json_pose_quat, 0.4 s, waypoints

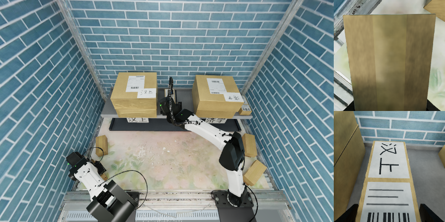R 465 34 265, 90 1 -44, 4 -100 5, 78. L 114 449 64, 17 17 -97, 73 -69 0, 60. Camera -103 70 881, 64 -2 -77, -1 -100 2
{"right": {"position": [0.465, 0.034, 0.265], "rotation": [0.013, 0.849, 0.031, 0.528], "gripper": 0.078}, "left": {"position": [0.114, 0.449, 0.064], "rotation": [0.047, -0.911, -0.393, -0.112], "gripper": 0.060}}

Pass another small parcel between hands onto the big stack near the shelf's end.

{"right": {"position": [0.410, 0.044, 0.294], "rotation": [-0.078, 0.851, 0.019, 0.520], "gripper": 0.080}, "left": {"position": [0.118, 0.448, 0.087], "rotation": [0.044, -0.923, -0.361, -0.125], "gripper": 0.019}}
